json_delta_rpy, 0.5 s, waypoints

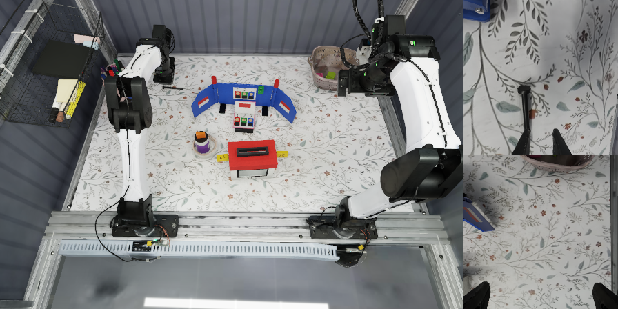R 329 -318 250, 40 -4 -92, -4 -100 3, 90. L 562 295 62, 39 12 -91, 92 -10 38, 18. Camera -196 23 840, 47 2 -88, 1 -100 -1

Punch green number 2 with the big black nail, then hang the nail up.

{"right": {"position": {"x": -1.7, "y": 5.6, "z": 3.8}, "rotation": {"roll": 1.4, "pitch": -1.1, "yaw": 1.1}, "grip": 1.00}, "left": {"position": {"x": -9.5, "y": 2.7, "z": -25.0}, "rotation": {"roll": 0.5, "pitch": 3.7, "yaw": 1.0}}}
